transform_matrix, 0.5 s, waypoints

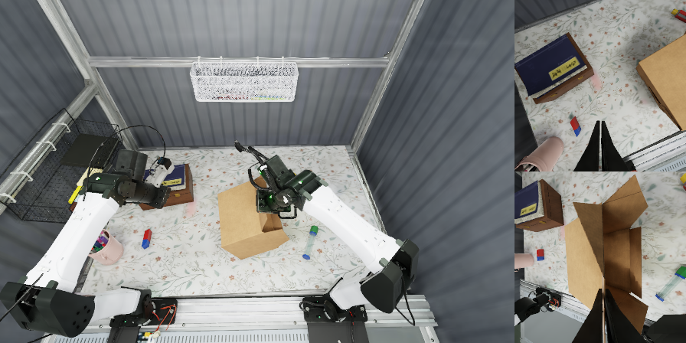R 260 -78 232, 34 33 -88, 12 -94 -31, 3. L 301 242 236, 46 -19 -87, -39 -92 0, 0. Camera -128 -49 877, 64 -1 -77, -2 -100 0
right matrix: 0.934 0.119 0.338 0.260 0.001 -0.944 0.330 -0.078 0.358 -0.307 -0.881 0.232; gripper: 0.003
left matrix: 0.800 -0.388 0.458 0.301 -0.337 -0.922 -0.193 0.242 0.497 0.000 -0.868 0.236; gripper: 0.000

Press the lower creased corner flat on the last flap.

right matrix: 0.923 0.024 0.384 0.219 0.001 -0.998 0.060 -0.012 0.385 -0.055 -0.921 0.246; gripper: 0.000
left matrix: 0.799 -0.389 0.458 0.300 -0.337 -0.921 -0.194 0.242 0.497 0.001 -0.868 0.236
